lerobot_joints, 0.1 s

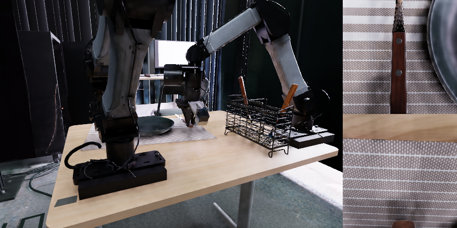R joints 67 118 85 -56 12 -107, 185 32 46, 19 -6 -98, 13 99 -3, 16. L joints 6 52 17 -21 9 12, 231 308 52, 57 -10 -82, -16 -99 1, 15. Camera -423 365 249, 89 -38 -24, -39 -92 0
{"right_j1.pos": 66.5, "right_j2.pos": 117.8, "right_j3.pos": 84.9, "right_j4.pos": -55.8, "right_j5.pos": 11.6, "right_j6.pos": -106.6, "right_grip.pos": 16, "left_j1.pos": 5.7, "left_j2.pos": 52.3, "left_j3.pos": 17.5, "left_j4.pos": -21.2, "left_j5.pos": 8.9, "left_j6.pos": 12.0, "left_grip.pos": 15}

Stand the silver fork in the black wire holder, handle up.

{"right_j1.pos": 66.4, "right_j2.pos": 116.9, "right_j3.pos": 84.8, "right_j4.pos": -55.2, "right_j5.pos": 11.5, "right_j6.pos": -106.7, "right_grip.pos": 0, "left_j1.pos": 6.0, "left_j2.pos": 52.1, "left_j3.pos": 17.5, "left_j4.pos": -20.6, "left_j5.pos": 9.1, "left_j6.pos": 12.7, "left_grip.pos": 0}
